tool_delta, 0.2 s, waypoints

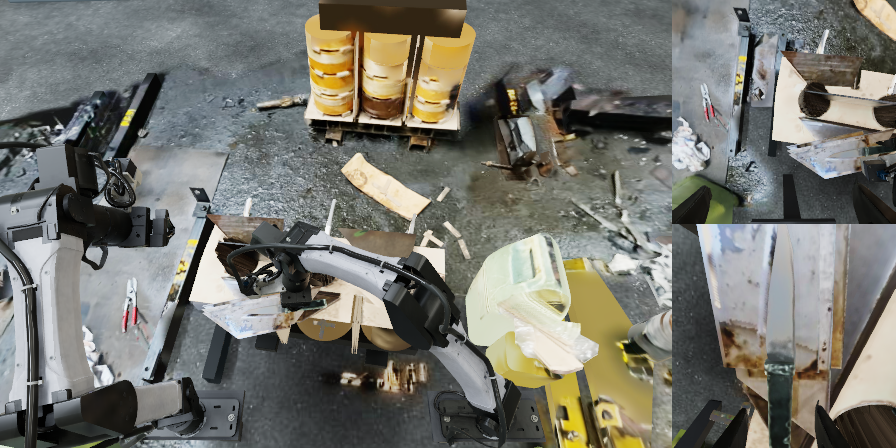R -123 833 346, -18 98 -5, -15 3 99, 43. L -367 576 375, 2 88 47, 100 -2 0, 92. Camera 889, -2 83 56, 100 3 0

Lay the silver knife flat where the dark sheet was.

R499502508500500500499 L500500500
